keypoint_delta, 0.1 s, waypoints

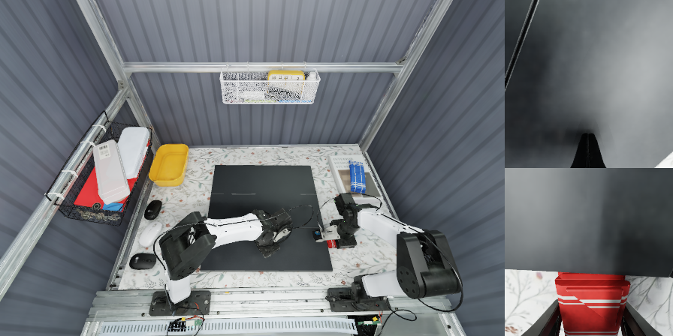R 348 868 327, 2 100 2, -7 -2 100, 51. L 59 856 295, 11 99 8, 52 1 -86, 0. Camera 887, 0 78 63, 100 -1 0

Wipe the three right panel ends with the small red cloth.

R501501471498499501500502488 L490517492484502488484502488
